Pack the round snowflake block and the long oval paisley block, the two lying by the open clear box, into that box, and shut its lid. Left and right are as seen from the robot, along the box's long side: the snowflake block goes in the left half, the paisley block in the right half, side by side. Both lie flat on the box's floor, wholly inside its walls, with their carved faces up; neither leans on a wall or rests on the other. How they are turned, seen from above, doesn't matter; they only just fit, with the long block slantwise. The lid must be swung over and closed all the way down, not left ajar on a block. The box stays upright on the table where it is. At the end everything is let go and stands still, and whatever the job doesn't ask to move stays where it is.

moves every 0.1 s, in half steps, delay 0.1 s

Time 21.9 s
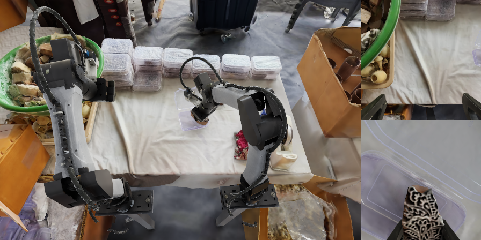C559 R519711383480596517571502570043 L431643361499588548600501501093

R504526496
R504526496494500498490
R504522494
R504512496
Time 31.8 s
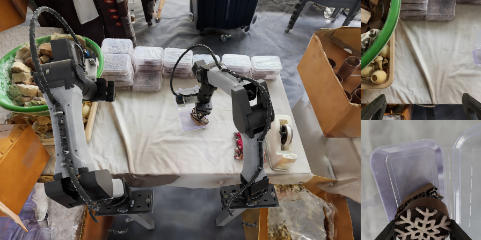C559 R517705384483598493491506599062 L431643361499588548600501501093

R449476478504472504490
R455480485504482504490
R463484489502488502490
R467486492502492502490
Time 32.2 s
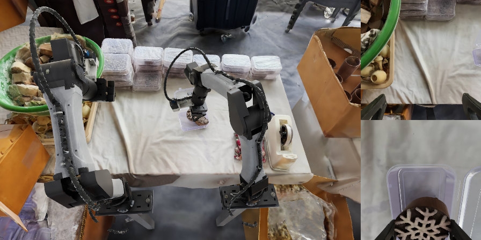C559 R510704381484598491479505598062 L431643361499588548600501501093

R470488494502494502490
R473492492
R472494494
R470494494
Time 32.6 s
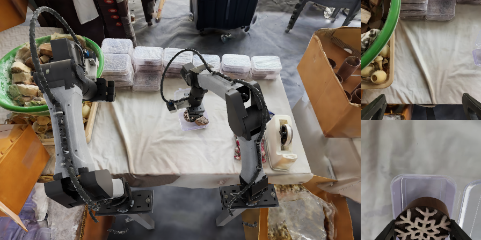C559 R507704380484598492477505597062 L431643361499588548600501501093

R476494498
R480492501
R486490503
R486490503
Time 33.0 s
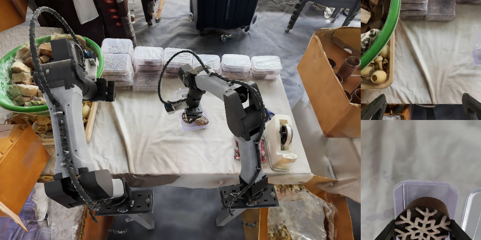C559 R506704379484598491477505597062 L431643361499588548600501501093

R486490503
R486490503
R488492503
R494496500
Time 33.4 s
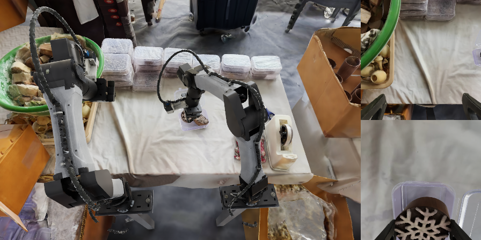C559 R504704379483598492476504597062 L431643361499588548600501501093

hold
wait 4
R505512490496500500490
R511522485494500498490
R511530485
